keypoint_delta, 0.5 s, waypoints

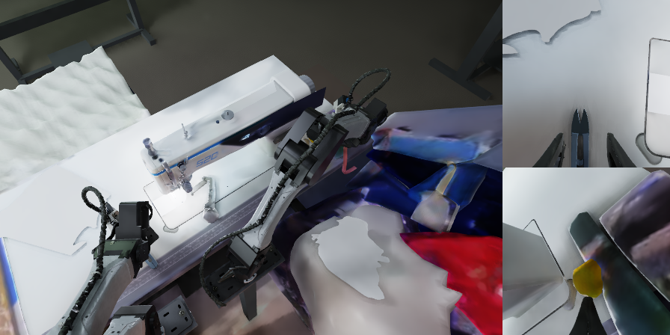R 213 811 643, -32 74 59, 92 40 0, 0. L -330 804 302, -39 81 44, 71 -4 71, 41. Camera 862, -2 84 54, 100 2 0

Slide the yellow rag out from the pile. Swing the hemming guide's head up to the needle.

R500500500500500499500500499 L530490497559499504595528525
